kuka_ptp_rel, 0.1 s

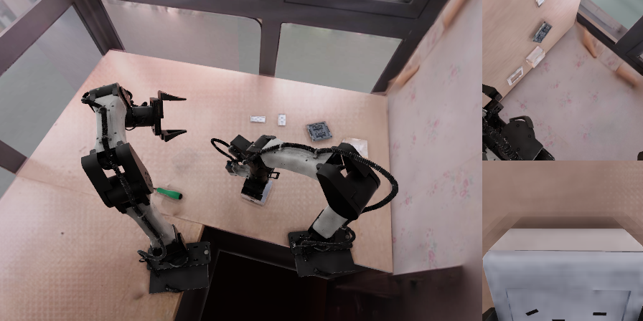R joints 43 92 57 -55 0 -17, 194 -50 50, 0 0 -100, 87 -50 0, 85. L joints 15 107 98 -85 69 -31, 366 167 259, 22 -91 -35, 64 -14 76, 94. Camera -142 23 865, 48 -3 -88, -10 -99 -2

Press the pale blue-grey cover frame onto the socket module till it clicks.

R: PTP_REL {A1 0.03, A2 -0.02, A3 -0.07, A4 0.04, A5 0.00, A6 0.01}
R: GRIP(45.4)
L: GRIP(94.0)
